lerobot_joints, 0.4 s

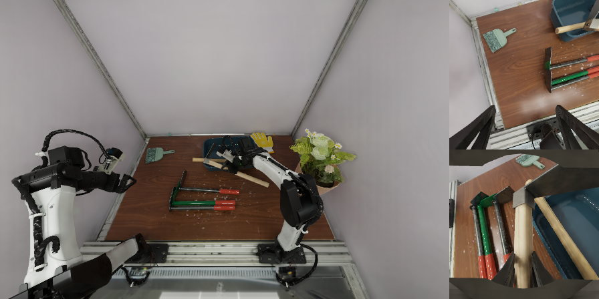R joints 22 104 80 -36 -37 -32, 370 -50 142, 15 71 -69, 91 -37 -18, 25. L joints 27 67 84 -82 21 39, 230 355 278, 50 -15 -85, -28 -96 0, 94. Camera -52 -63 798, 64 1 -77, 0 -100 -1
{"right_j1.pos": 21.9, "right_j2.pos": 104.1, "right_j3.pos": 79.5, "right_j4.pos": -36.5, "right_j5.pos": -37.0, "right_j6.pos": -32.2, "right_grip.pos": 27, "left_j1.pos": 26.9, "left_j2.pos": 66.7, "left_j3.pos": 83.9, "left_j4.pos": -82.5, "left_j5.pos": 21.4, "left_j6.pos": 39.2, "left_grip.pos": 100}

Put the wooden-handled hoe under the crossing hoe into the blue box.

{"right_j1.pos": 12.3, "right_j2.pos": 110.1, "right_j3.pos": 87.6, "right_j4.pos": -44.7, "right_j5.pos": -41.6, "right_j6.pos": -29.3, "right_grip.pos": 0, "left_j1.pos": 26.9, "left_j2.pos": 66.7, "left_j3.pos": 83.9, "left_j4.pos": -82.5, "left_j5.pos": 21.4, "left_j6.pos": 39.2, "left_grip.pos": 100}
